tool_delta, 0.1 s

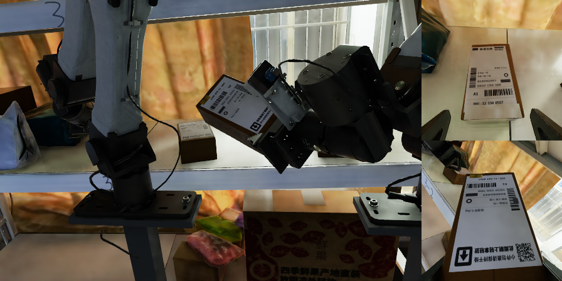R 84 160 483, -46 15 87, 68 -57 46, 83. L -270 211 711, 1 51 86, 100 0 -2, 91. Camera 296, -3 35 94, 100 8 0

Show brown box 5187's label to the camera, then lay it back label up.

R472515548490479539496 L500500500500500500501
